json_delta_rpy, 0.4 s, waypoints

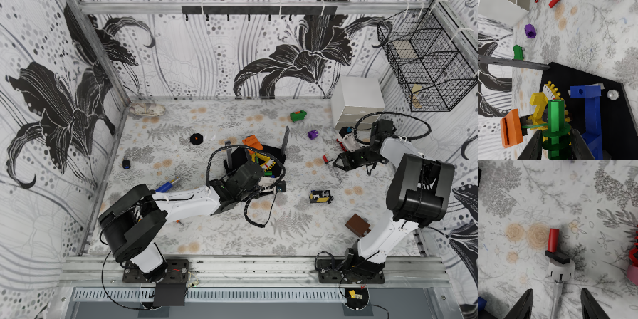R 372 -336 59, 31 36 -88, 43 -88 -21, 47. L 289 -28 118, 64 -47 -60, -69 0 -73, 26. Camera -125 39 903, 52 1 -86, 0 -100 -1

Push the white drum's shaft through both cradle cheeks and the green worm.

{"right": {"position": {"x": 4.1, "y": -0.1, "z": -3.8}, "rotation": {"roll": 2.5, "pitch": 0.3, "yaw": -7.6}, "grip": 0.53}, "left": {"position": {"x": -0.1, "y": 0.1, "z": -0.1}, "grip": 0.00}}
